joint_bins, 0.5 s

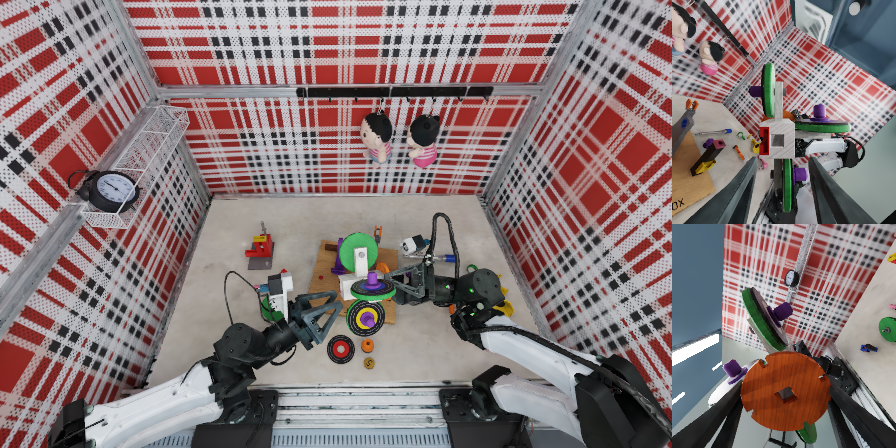R joints 28 62 23 59 -58 91, 182 -48 318, 5 98 18, 29 16 -94, 80. L joints -59 31 13 35 2 -42, 140 62 318, 47 -84 27, -73 -20 65, 55. Camera -126 56 880, 64 0 -77, -1 -100 0

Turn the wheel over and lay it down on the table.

128 128 128 128 128 128 107 129 128 128 128 128 128 152
